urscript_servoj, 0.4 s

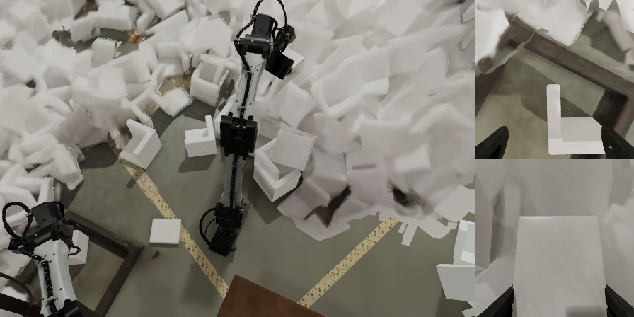R joints -78 119 136 -73 22 23, 38 -757 306, -27 -60 -76, -94 34 6, 80. L joints -34 121 105 -59 -25 -59, 427 58 127, 43 22 -87, 47 -88 0, 93. Camera -165 30 1133, 20 -43 -88, -91 -41 0
servoj([-1.3639, 2.0767, 2.3820, -1.2658, 0.3926, 0.4032]) # right
rq_move(39) # right
servoj([-0.5947, 2.1205, 1.8297, -1.0238, -0.4426, -1.0240]) # left
rq_move(2) # left

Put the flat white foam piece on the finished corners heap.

servoj([-1.3607, 2.0985, 2.3765, -1.2596, 0.4354, 0.4103]) # right
rq_move(149) # right
servoj([-0.5928, 2.1538, 1.8354, -1.0189, -0.4625, -1.0409]) # left
rq_move(0) # left
